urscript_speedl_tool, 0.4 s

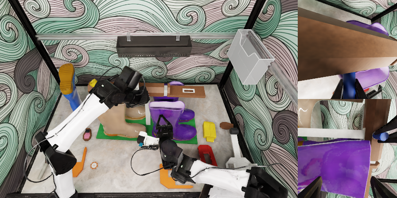R 47 652 406, -12 5 99, -3 -100 4, 80. L -20 578 482, 47 74 48, 86 -51 -6, 18. Camera 888, -1 77 64, 100 1 0

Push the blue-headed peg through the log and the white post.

speedl(in_tool([0.000, 0.000, 0.000, 0.00, 0.00, 0.00]), a=5) # right
rq_move(33) # right
speedl(in_tool([0.004, 0.001, -0.001, -0.03, -0.01, 0.01]), a=5) # left
rq_move(172) # left
